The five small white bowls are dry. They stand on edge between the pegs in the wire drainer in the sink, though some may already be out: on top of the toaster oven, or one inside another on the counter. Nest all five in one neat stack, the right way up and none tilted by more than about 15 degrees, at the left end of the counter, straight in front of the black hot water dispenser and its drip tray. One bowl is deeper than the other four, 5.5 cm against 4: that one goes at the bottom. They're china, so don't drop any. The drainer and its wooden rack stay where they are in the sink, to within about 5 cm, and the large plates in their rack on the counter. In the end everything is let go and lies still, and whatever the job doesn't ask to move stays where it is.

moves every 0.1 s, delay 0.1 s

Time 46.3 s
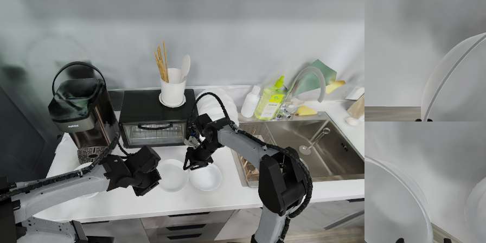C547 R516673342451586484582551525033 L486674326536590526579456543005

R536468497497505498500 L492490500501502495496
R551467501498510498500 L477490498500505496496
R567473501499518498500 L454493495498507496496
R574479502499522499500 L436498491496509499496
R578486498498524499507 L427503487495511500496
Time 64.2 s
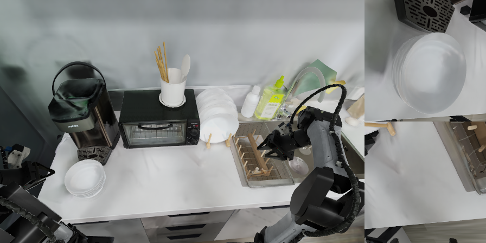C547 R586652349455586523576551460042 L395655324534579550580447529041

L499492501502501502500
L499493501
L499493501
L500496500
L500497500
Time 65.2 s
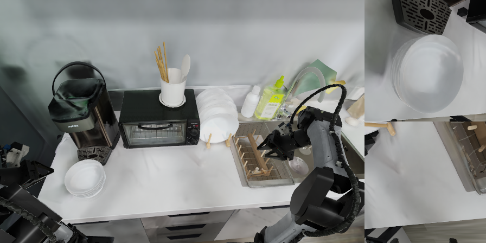C547 R586652349455586523576551460042 L395653324534579551581448527041

hold
hold
hold
hold
hold
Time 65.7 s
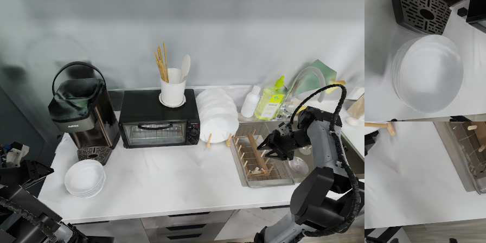C547 R586652349455586523576551460042 L395653324534579551581448527041

hold
hold
hold
hold
hold
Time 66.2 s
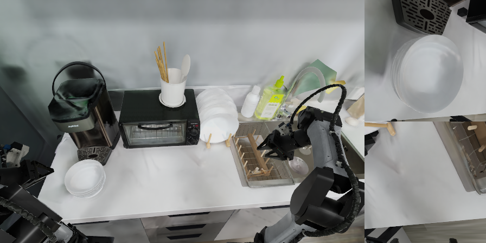C547 R586652349455586523576551460042 L395653324534579551581448527041

done
